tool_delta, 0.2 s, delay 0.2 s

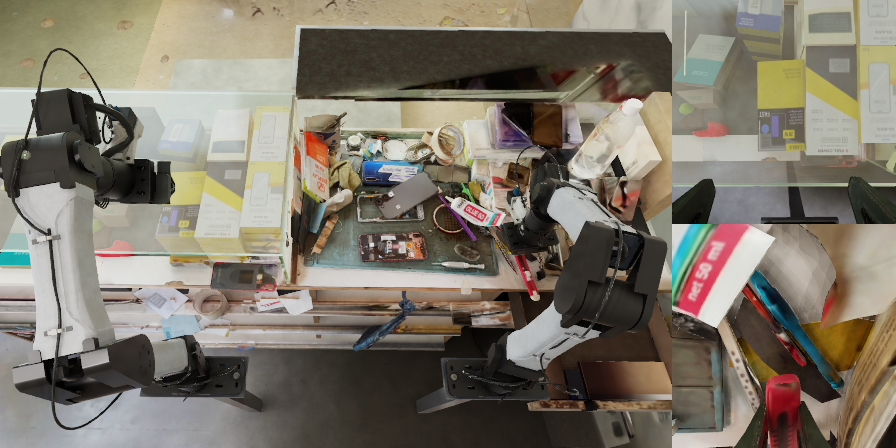R 430 853 393, 11 99 2, 99 -11 10, 21. L -327 588 388, 1 89 46, 100 -1 0, 92. Camera 887, 1 88 47, 100 -1 0

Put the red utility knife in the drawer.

R416531440505510554479 L500500500
